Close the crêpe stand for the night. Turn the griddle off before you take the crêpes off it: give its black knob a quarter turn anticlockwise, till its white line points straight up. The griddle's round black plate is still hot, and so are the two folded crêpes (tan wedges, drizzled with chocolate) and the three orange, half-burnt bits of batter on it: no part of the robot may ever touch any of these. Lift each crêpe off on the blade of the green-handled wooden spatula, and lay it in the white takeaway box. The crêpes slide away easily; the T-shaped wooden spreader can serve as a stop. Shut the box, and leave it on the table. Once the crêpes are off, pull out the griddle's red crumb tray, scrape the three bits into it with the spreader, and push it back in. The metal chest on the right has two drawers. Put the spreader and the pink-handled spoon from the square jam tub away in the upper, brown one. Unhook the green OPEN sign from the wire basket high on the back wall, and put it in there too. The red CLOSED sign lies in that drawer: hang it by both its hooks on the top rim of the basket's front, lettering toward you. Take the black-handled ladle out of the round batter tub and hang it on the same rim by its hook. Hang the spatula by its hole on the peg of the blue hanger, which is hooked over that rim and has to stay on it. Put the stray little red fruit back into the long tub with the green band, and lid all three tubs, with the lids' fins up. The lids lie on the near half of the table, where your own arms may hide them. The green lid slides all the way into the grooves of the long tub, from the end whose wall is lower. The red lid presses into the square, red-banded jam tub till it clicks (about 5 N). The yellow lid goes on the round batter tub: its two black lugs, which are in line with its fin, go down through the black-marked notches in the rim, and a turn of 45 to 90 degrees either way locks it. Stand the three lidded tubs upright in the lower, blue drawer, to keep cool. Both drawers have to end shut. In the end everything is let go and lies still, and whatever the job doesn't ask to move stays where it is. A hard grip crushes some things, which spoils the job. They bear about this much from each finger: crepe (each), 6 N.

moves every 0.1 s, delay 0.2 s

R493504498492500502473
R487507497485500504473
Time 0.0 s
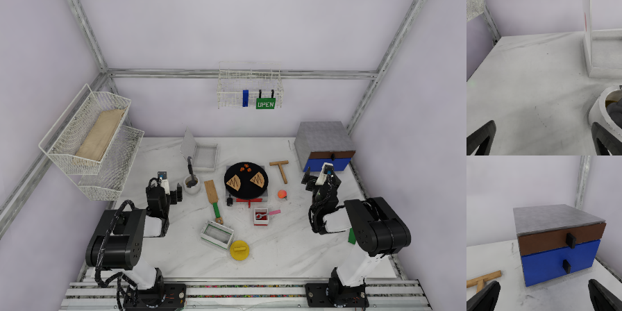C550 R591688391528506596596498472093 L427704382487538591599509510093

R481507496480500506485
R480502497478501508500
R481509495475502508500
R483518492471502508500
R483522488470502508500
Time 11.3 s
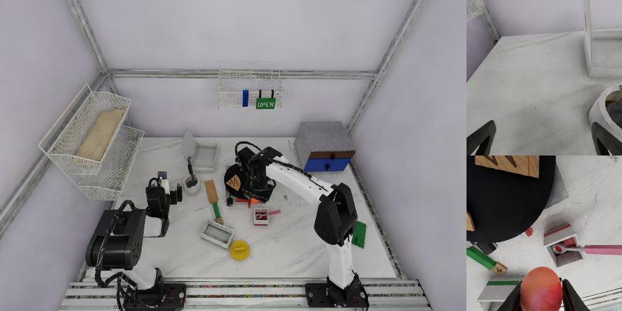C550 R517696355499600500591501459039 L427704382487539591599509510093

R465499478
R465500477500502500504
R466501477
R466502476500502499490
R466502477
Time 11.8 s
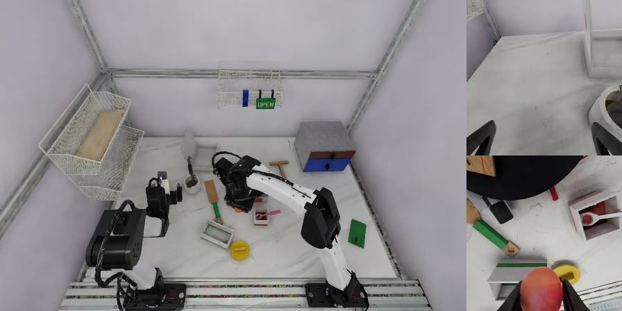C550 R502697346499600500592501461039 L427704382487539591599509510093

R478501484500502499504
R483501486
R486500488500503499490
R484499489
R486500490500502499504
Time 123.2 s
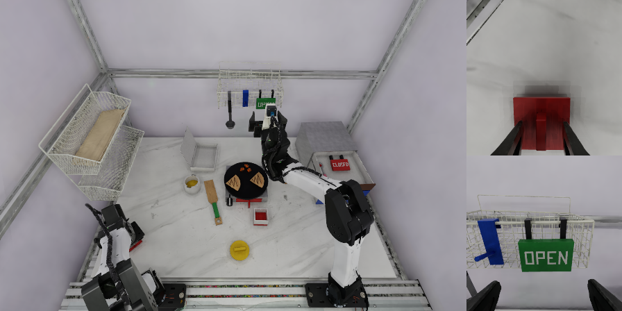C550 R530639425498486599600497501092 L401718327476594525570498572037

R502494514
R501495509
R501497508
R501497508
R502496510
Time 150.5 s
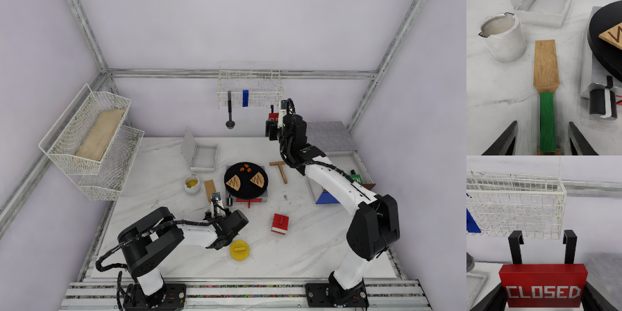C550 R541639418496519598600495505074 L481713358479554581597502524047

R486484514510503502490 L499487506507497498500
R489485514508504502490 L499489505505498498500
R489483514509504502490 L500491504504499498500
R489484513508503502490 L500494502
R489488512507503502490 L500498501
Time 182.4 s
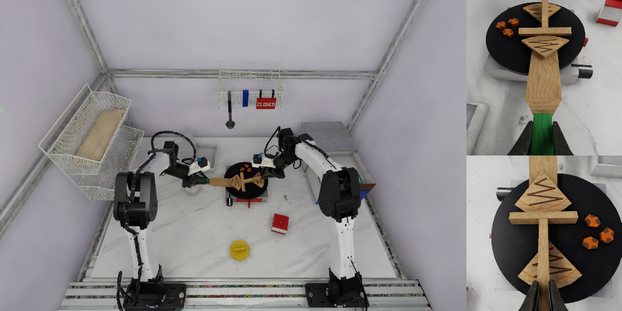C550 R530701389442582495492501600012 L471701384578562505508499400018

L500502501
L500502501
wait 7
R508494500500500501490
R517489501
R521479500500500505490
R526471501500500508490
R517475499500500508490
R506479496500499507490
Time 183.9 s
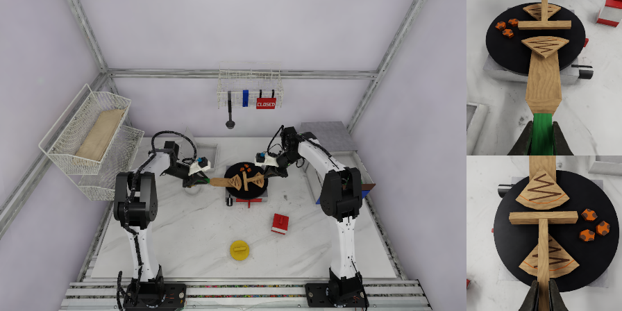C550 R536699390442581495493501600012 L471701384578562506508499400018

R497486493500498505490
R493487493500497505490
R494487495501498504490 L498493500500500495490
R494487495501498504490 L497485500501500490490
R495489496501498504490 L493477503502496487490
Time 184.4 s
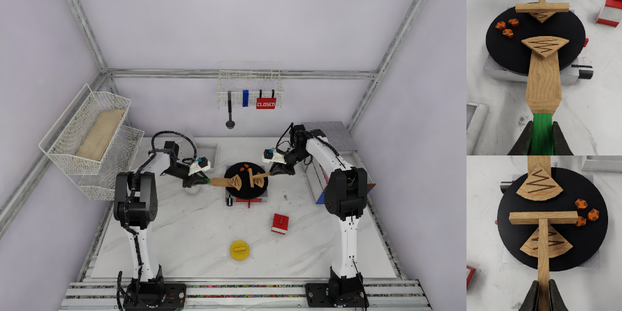C550 R539696390439579494494502600012 L471701384578562505508499400018

R496490497502499503490 L491469505503493483490
R497491499 L492465510504486484490
R499493499 L495461517506480487490
R500495500 L500458523508477489490
L500458529510476491490
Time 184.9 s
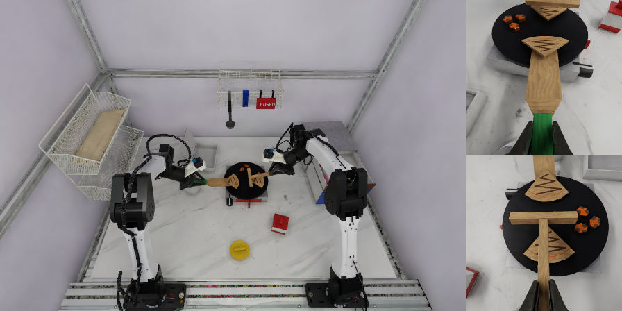C550 R538694389437577494492501600012 L467701383580558513521493403017

R501502500 L498462532510475493490
R501505499 L498466532509474495490
R501504499 L497468532509474496490
R501503500 L496467533510474496490
L495468534511473497490
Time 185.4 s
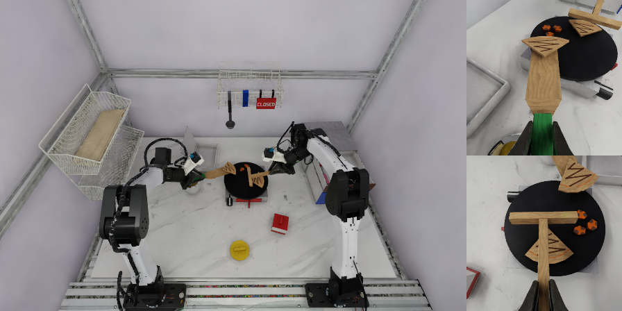C550 R538694389437577494492501600012 L467697389571557541554492416018

L494469533512473497490
L494471533512473497490
L493472533513473498490
L492473534513472498490
L491473534513472498490
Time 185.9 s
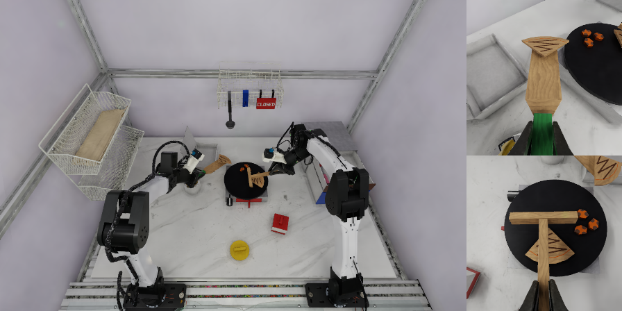C550 R538694389437577494492501600012 L466700394554560559577493436018

L491474534514472498490
L490477534514472498490
L490481532513473498490
L491486530511476498490
L491487527510479497490
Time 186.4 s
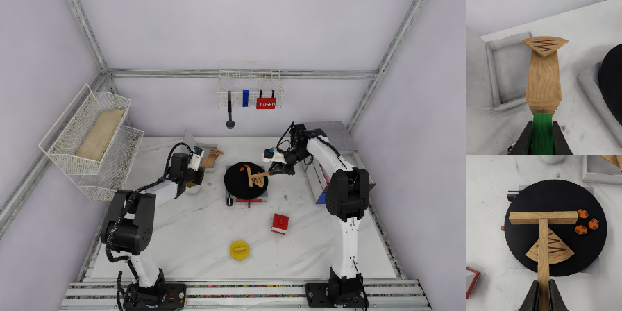C550 R538694389437577494492501600012 L464701401527559576594499467018

L493482523510486497490
L495478524511488497490
L497476525512490497490
L500477526512490497490
L501477527512489497490
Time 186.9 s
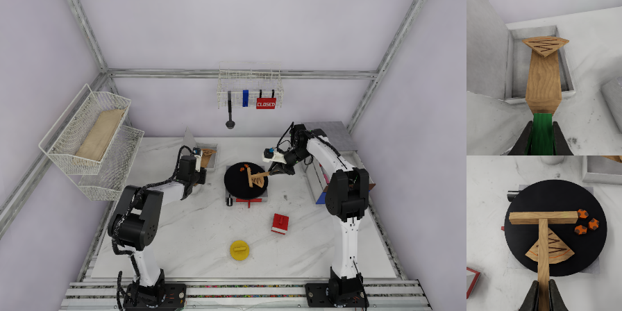C550 R538694389437577494492501600012 L461705403513561578599500484018

L501474527513490497490
L501471525513493497490
L501470523513496496490
L502470522512498496490
L504470521512500496490
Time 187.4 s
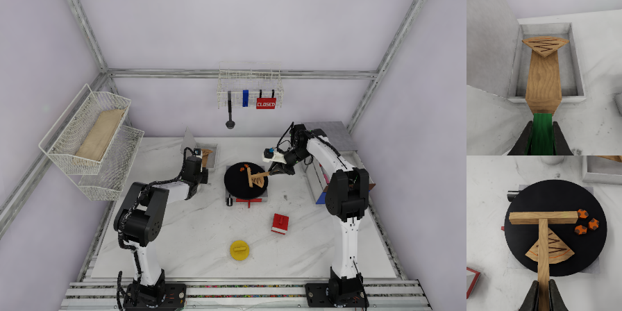C550 R538694389437577494492501600012 L460708405503561579600502494018

L504471521512501497490
L504474518511501497490
L503482513508501498490
L502490507504501499490
L502496503
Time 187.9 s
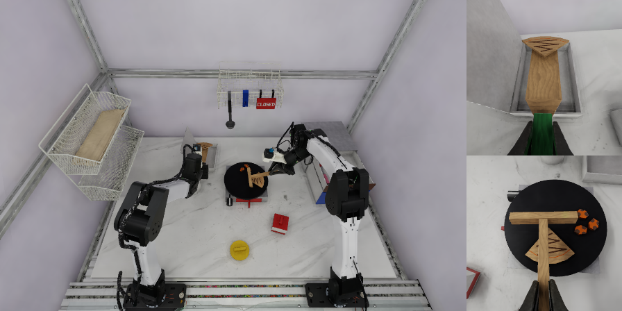C550 R538694389437577494492501600012 L461701409504553584600499495018

hold
hold
hold
hold
hold
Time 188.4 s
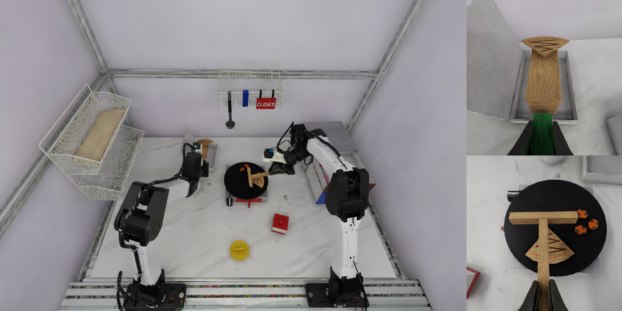C550 R538694389437577494492501600012 L462700410505552585600499495018

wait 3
L499501499
L499510501493500500490
L499518502486500501490
L499518504478500501490
L496518502472499501490
L495512499469499501490
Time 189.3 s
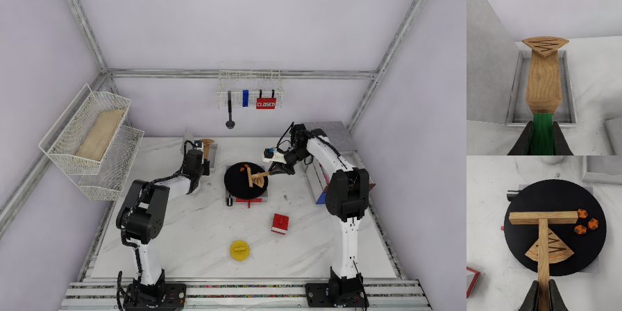C550 R538694389437577495492501600012 L463701413506557582600499493018

L494510494467498502490
L494516485473499502490
L493522477479499501490
L493527473483498501490
L493522480488498501490
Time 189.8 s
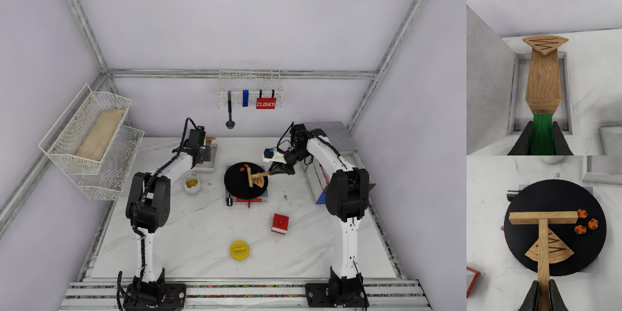C550 R538694389437577495492501600012 L464697419506574567600499493018

L494514479490498500490
L494508476490498500490
L494501472491498500490
L494494469492498500490
L495479466499498500490
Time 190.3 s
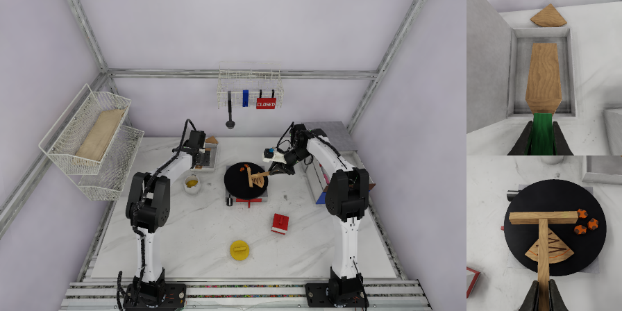C550 R538694389437577495492501600012 L463702414505581558600499493018

L496465465505498499490
L496459468509498499490
L497458475511498499490
L499471486509498499490
L499484492506498500490
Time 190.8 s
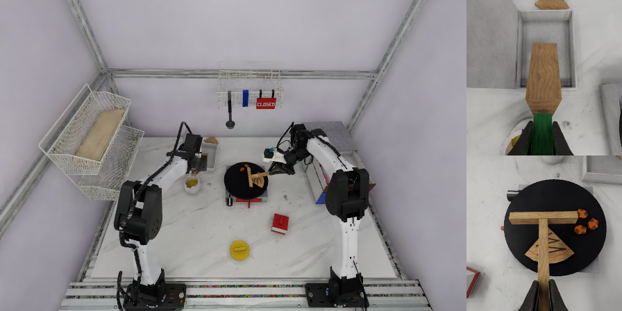C550 R538694389437577495492501600012 L460693402505580560600499494018

L499493496503498500490
L498496496
L499495496
L499495496
L499495496
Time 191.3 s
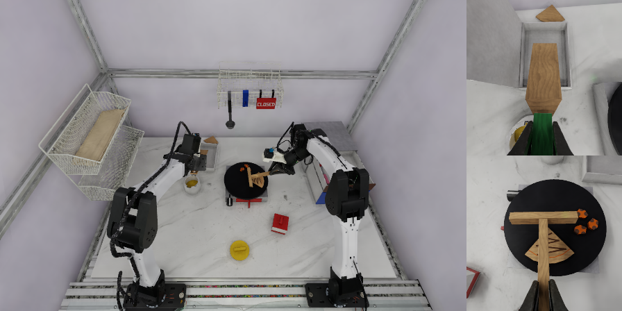C550 R538694389437577495492501600012 L460691401505578562600498494018

L499493498
L499493500
L499497500
hold
hold
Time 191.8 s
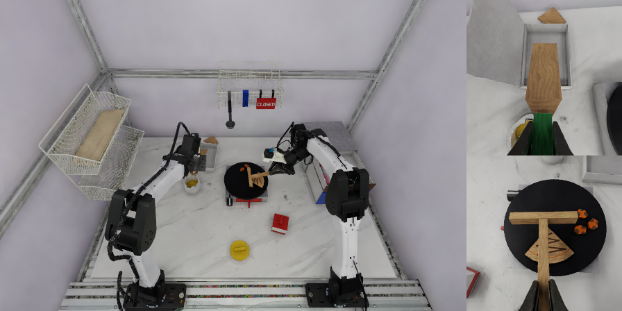C550 R538694389437577495492501600012 L460689400504577564600499495018

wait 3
L501503509
L502505518499501498490
L504506527499501497490
L505510534498502496490
L504514535496502496490
L503516534496502496490
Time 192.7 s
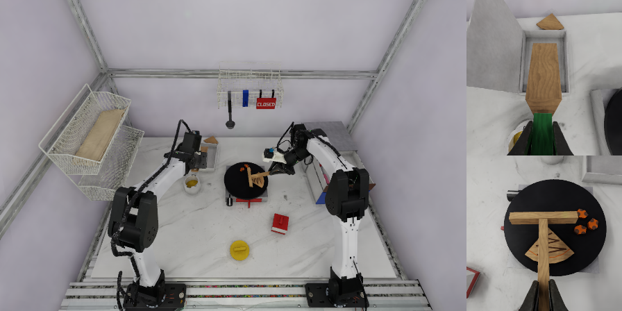C550 R538694389437577495492501600012 L462688406506576565600497495018

L504516532495502496490
L504518530494503496490
L504518530494503496490
L503520529494503495490
L503521527493503496490
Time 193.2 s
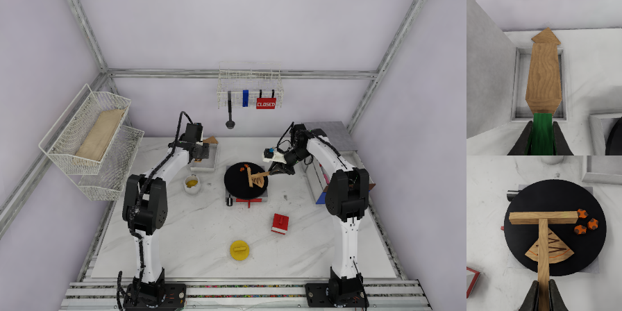C550 R538694389437577495492501600012 L463690420510576565600492494018

L503522525493503496490
L502522522493502496490
L502522518492502497490
L500520510493502497490
L499520509493501498490
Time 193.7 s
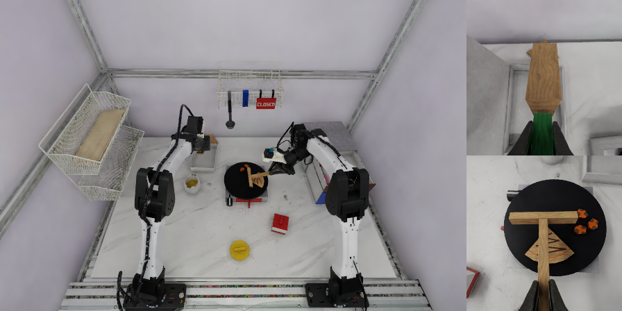C550 R538694389437577495492501600012 L464693431513576563599488493018

L499521507492501498490
L499520508493501498490
L499522506493501498490
L498523503492500498490
L498521505493500498490
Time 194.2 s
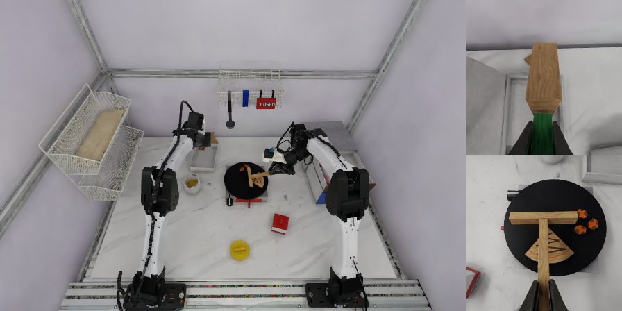C550 R538694389437577495492501600012 L465694436515577562599487493018

L498521506494500498490
L497521505493500498490
L497521504493500498490
L498520501494500498490
L498521497493501498490
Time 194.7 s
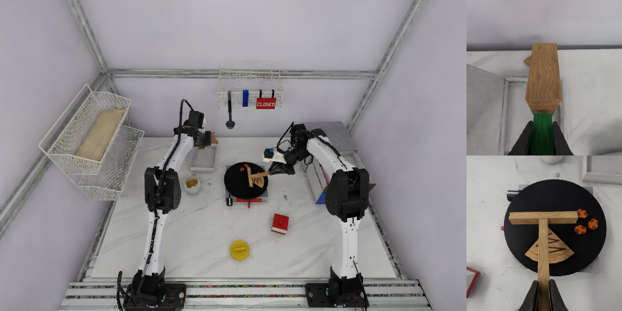C550 R538694389437577495492501600012 L465695439515578561599486494018

L498520497494501499490
L498519497494501499490
L498518498495501499490
L498518499495501499490
L498516499496500499490
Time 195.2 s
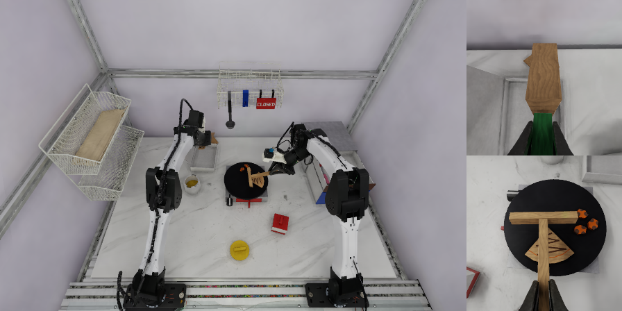C550 R538694389437577495492501600012 L465696439516579559599485494018

L499511499
L500503499
hold
hold
hold
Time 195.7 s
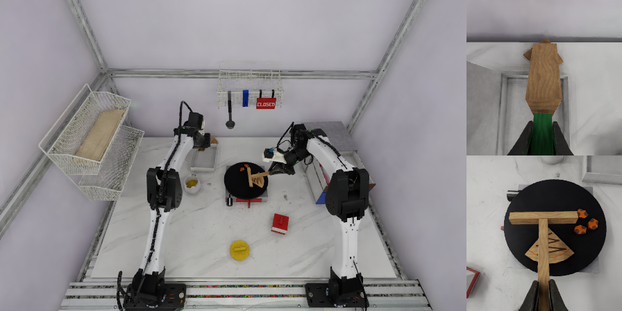C550 R538694389437577495492501600012 L464701439516581556599484494018

hold
L500502500
L500504500
L500507500
L500508501
L500505502
L501504502
L500503500
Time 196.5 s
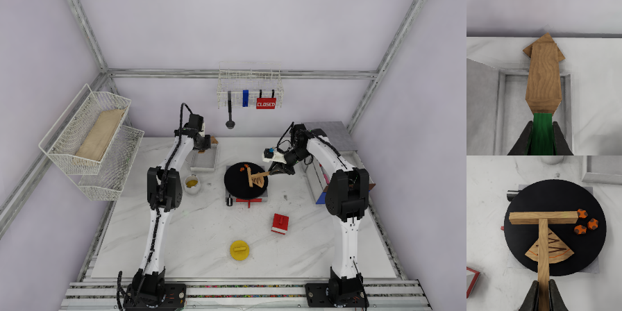C550 R538694389437577495492501600012 L464704439516581556599484495018

L500502498
L500502497
L499501496
L501501495
L503501495498501501490
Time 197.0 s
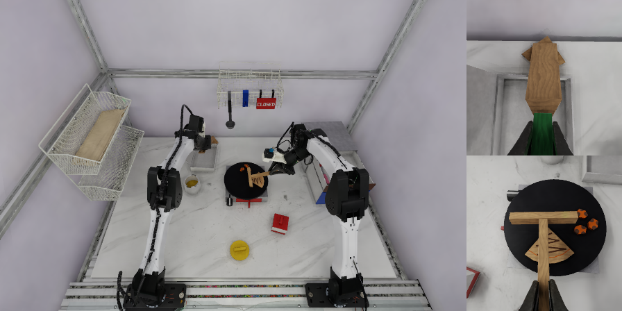C550 R538694389437577495492501600012 L464704440517580557598484494018

L506501494
L508501493
L509501493498502501490
L512501492497502501490
L515500492497503501490
L518500491497503501490
L518501492498503501490
L516503494498503500490
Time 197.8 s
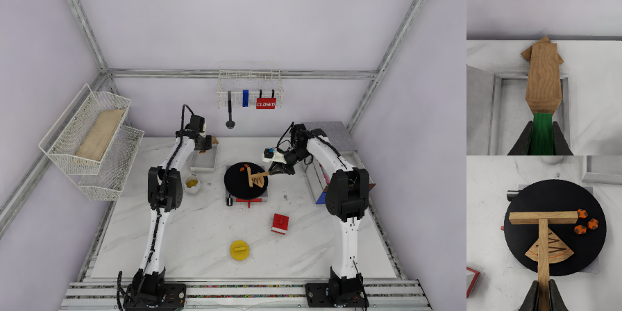C550 R538694389437577495492501600012 L467704439517581556598484493018

L515503494498502500490
L516503493498503500490
L516503494498503500490
L515503494498502501490
L512503495498502501490
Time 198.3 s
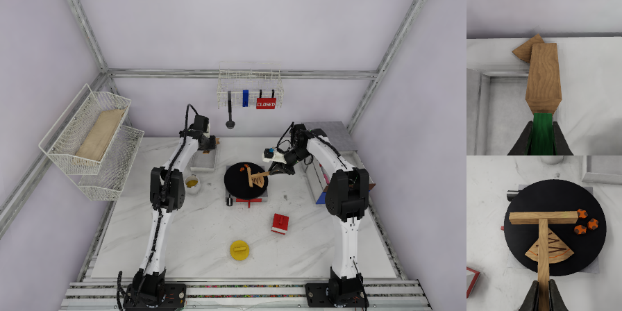C550 R538694389437577495492501600012 L471704438518581556598484491018

L508504497
L504503498
L502503499
L502499499
L502496499
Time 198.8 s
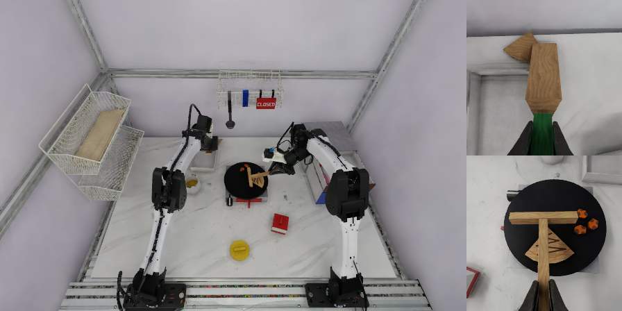C550 R538694389437577495492501600012 L473703437519581555598484490018

L502494499
L502494498
L502498498
L502501498
L502503498
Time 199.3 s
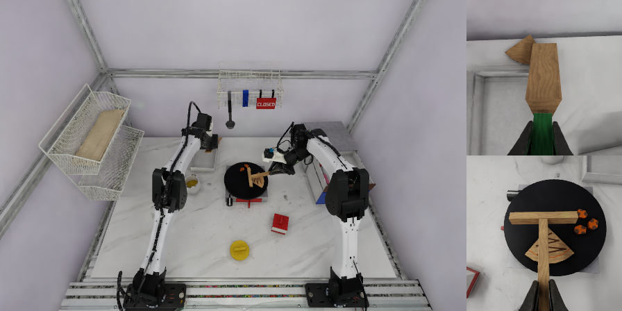C550 R538694389437577495492501600012 L473700437519581555598484490018

L503504499
L502503499
L503503500
L502502500
L503501500
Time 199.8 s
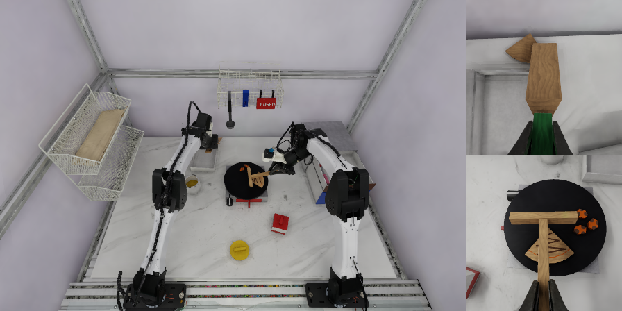C550 R538694389437577495492501600012 L473701437519582554598484490018

hold
hold
hold
hold
hold
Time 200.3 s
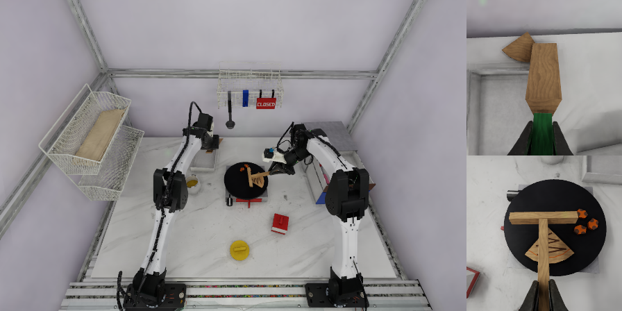C550 R538694389437577495492501600012 L474701436519582554598484490018

L496492496501503503490
L492485492501506507490
L487482491502510513490
L483478491503513517490
L481473494505515520490
L481469496507516521490
L480468498508517522490
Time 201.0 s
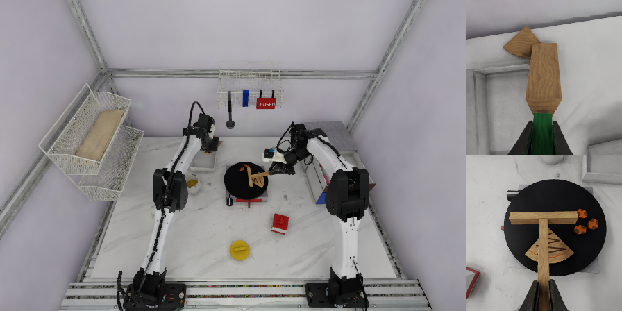C550 R538694389437577495492501600012 L472702434515585551598496478018

L479469498507517522490
L480467499508518522490
L480466500508518522490
L479467500508517523490
L479468501507517523490
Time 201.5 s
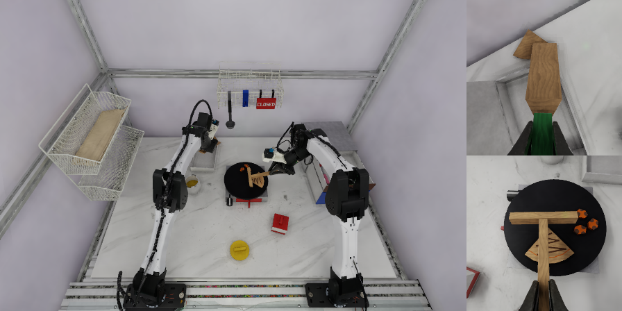C550 R538694389437577495492501600012 L468700434506585553588520458018

L479471503507516523490
L481471505508516523490
L481472506508516523490
L482472506508516523490
L483472507508516523490
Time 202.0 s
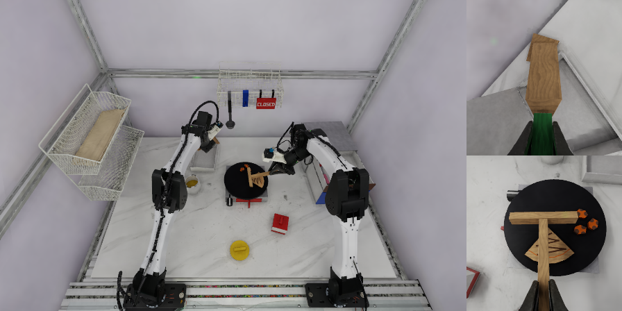C550 R538694389437577495492501600012 L464698436497582556569542442018

L483472508508516523490
L484472508508516522490
L485472508508516521490
L485472508508515520490
L485472508508514520490
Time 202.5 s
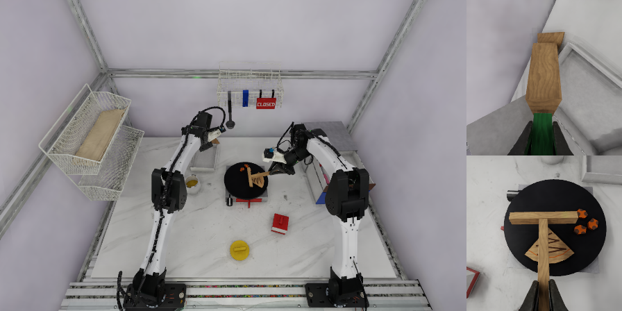C550 R538694389437577495492501600012 L461697439490578562542559431018

L485473508508513519490
L484475509508511518490
L484476509507510517490
L484478509507510516490
L484480508507510516490
